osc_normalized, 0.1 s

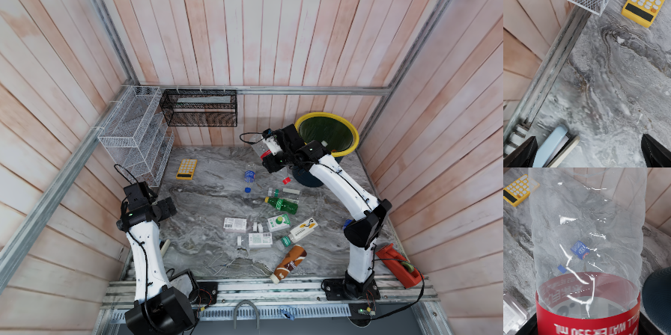R 416 -10 276, 56 34 -76, 57 -82 5, 62. L 243 428 181, 48 23 -85, 45 -89 2, 90. Camera -110 87 895, 62 -2 -78, -3 -100 1

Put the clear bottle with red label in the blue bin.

[0.054, -0.108, 0.130, 0.035, -0.070, -0.054, 0.53, 0.000, 0.000, 0.000, 0.000, 0.000, 0.000, -1.00]
